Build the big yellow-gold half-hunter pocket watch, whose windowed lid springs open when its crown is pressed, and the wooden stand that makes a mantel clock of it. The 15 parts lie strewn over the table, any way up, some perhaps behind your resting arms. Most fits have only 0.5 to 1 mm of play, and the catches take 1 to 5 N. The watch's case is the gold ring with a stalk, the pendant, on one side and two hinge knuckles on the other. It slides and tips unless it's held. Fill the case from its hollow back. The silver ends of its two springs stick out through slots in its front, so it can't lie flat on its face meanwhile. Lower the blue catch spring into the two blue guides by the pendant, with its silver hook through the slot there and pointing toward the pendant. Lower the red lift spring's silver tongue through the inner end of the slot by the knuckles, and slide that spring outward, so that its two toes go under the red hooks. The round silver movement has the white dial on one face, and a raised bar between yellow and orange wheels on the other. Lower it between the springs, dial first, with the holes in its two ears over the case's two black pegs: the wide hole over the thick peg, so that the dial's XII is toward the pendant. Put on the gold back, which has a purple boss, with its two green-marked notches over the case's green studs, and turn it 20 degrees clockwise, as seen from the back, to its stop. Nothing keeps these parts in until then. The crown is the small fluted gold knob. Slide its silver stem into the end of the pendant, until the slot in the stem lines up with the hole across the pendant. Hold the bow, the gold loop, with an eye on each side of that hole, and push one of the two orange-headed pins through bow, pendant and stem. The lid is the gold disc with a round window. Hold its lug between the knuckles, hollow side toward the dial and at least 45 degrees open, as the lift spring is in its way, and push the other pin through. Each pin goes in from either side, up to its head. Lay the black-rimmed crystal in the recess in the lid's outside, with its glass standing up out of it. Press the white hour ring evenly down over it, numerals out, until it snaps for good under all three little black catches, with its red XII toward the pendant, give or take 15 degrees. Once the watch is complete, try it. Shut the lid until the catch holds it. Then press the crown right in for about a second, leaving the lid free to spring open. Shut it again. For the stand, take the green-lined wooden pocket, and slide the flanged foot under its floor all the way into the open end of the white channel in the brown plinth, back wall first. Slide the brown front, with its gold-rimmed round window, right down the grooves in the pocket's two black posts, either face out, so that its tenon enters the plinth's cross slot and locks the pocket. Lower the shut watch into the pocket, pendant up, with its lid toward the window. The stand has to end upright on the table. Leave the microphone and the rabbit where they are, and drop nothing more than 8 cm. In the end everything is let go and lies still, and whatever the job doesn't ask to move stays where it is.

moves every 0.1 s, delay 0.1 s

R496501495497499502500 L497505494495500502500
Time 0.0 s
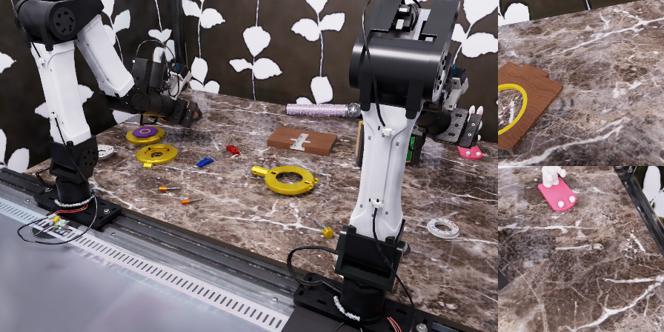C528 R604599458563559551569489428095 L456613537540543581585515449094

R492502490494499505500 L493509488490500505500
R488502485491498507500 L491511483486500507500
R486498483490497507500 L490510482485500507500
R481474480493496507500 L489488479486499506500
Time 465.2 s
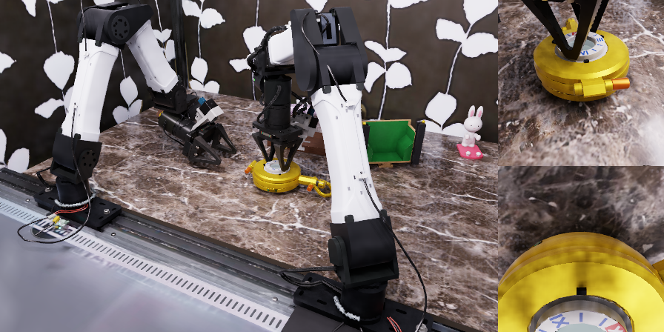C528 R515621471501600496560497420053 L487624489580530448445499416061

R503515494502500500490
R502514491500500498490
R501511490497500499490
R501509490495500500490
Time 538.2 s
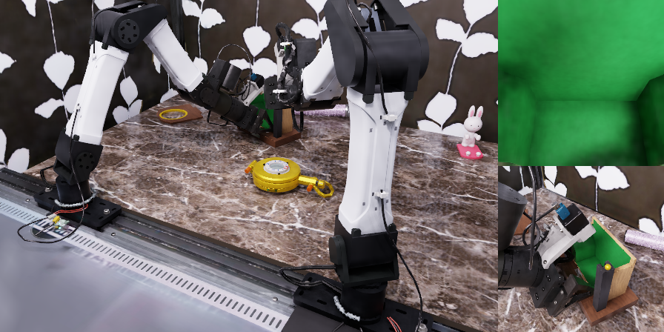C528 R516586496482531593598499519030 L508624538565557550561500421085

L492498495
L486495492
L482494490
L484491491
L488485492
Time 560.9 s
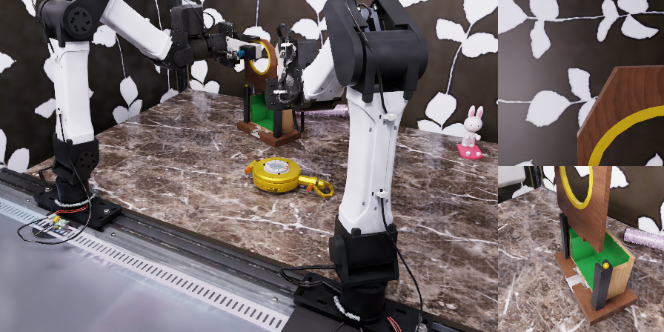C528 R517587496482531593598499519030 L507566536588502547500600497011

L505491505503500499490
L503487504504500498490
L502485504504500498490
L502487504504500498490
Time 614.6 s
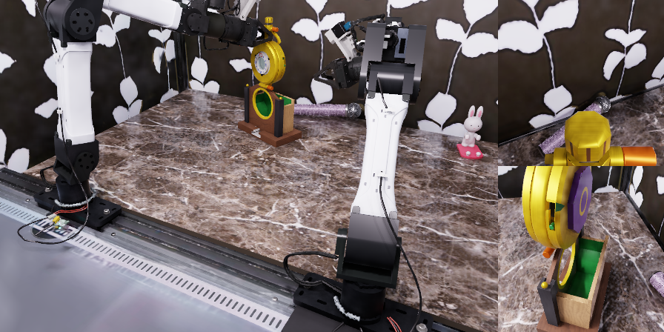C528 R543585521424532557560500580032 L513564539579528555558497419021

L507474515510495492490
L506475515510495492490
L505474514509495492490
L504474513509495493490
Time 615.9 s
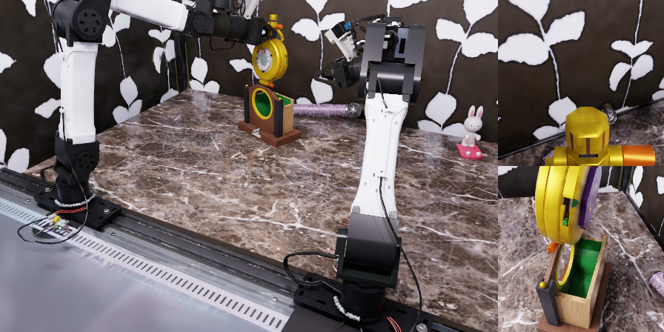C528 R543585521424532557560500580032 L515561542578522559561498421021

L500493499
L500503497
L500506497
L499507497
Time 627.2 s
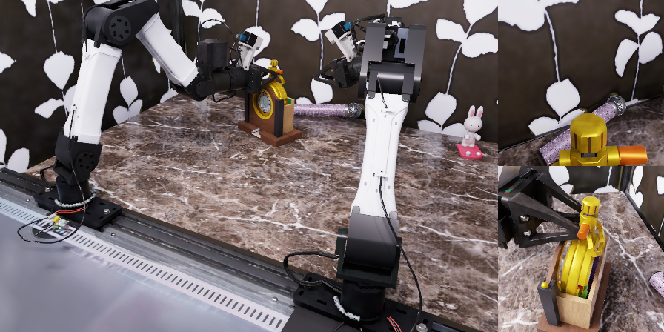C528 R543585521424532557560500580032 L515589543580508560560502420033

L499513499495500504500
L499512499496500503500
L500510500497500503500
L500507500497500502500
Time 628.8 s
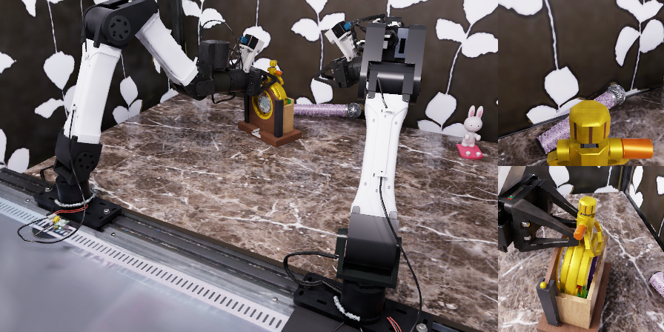C528 R543585521424532557560500580032 L515592542580513559560501420033

L479498485
L475496479502503498500
L472492474505508496500
L466497474505510495500
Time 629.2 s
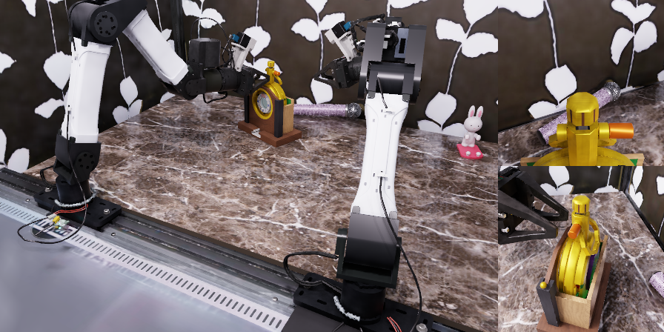C528 R543585521424532557560500580032 L509590537580513558559500419033

L463500475506510496500
L466503478505509496500
L467506476505510497500
L467505475506510497500
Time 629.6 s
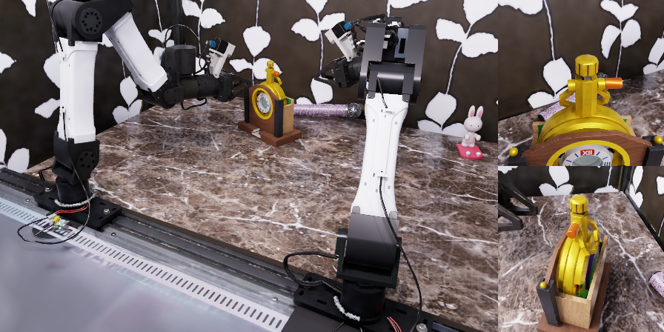C528 R543585521424532557560500580032 L497592531584510553553499415033

L468505475506510498500
L468506478505508499500
L471507481504506499500
L473509483503505500500
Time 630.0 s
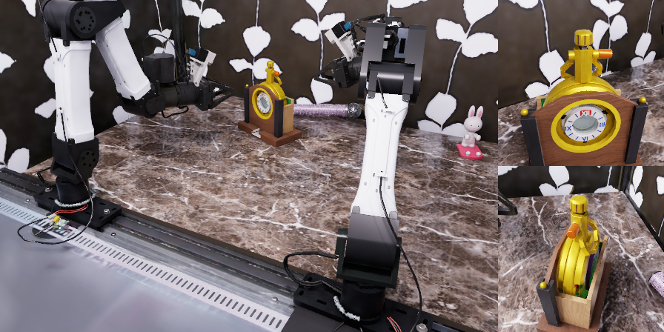C528 R543585521424532557560500580032 L486595526587508548548499412033

L483507487502504500500
L486505488502503500500
L487505489503503500500
L484507490
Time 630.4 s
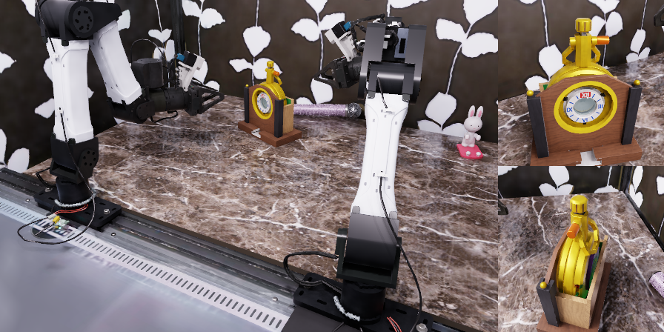C528 R543585521424532557560500580032 L481597524589508546546499411033

L485508492501501501500
L488507492
L489508491
L489508491
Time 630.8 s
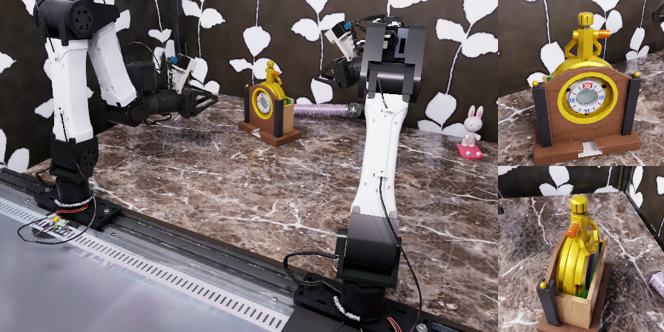C528 R543585521424532557560500580032 L477598523589508546546499411033

L489508492
L490507492
L493507493
L495507494
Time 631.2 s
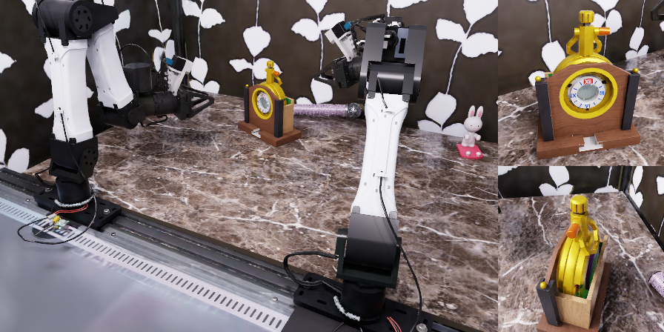C528 R543585521424532557560500580032 L474599522589507546546499411033

L496507494
L496508495
L496508495
L496508495
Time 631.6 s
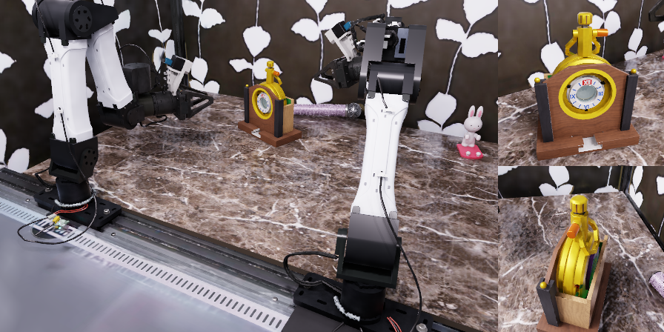C528 R543585521424532557560500580032 L474598522589506545545499411033

L497508496
L499506498
L499504499
L500503500
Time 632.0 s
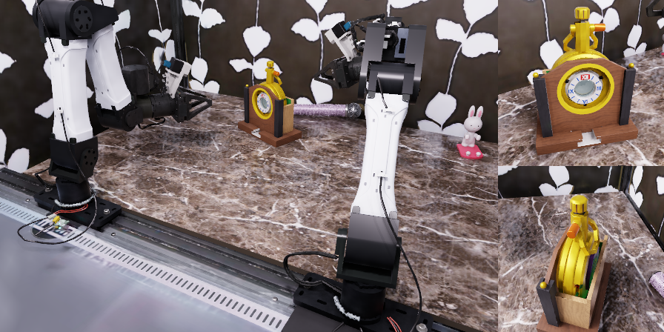C528 R543585521424532557560500580032 L473600521589507545545500411033

hold
hold
hold
hold
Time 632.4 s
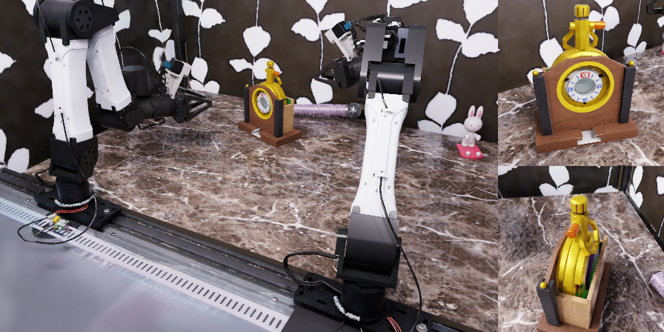C528 R543585521424532557560500580032 L473600521589507545545500411033

hold
hold
hold
hold
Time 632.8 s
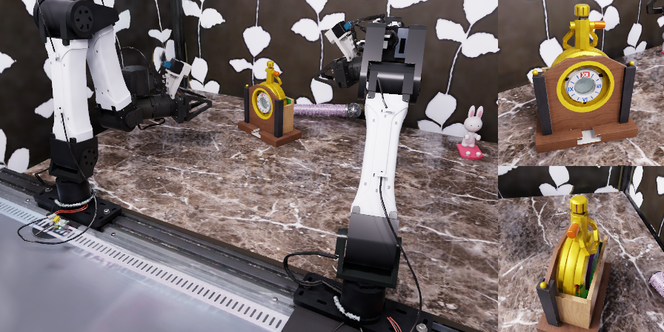C528 R543585521424532557560500580032 L473600521589507545545500411033

hold
hold
hold
hold
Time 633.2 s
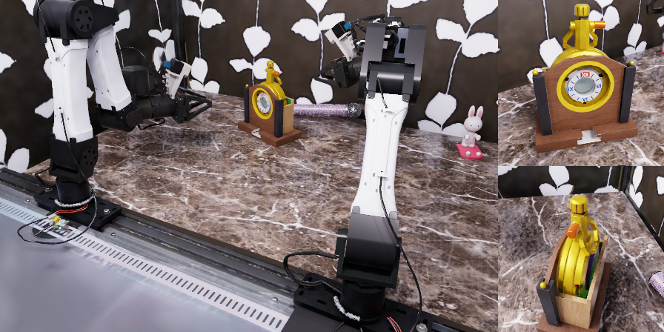C528 R543585521424532557560500580032 L473600521589507545545500411033

done
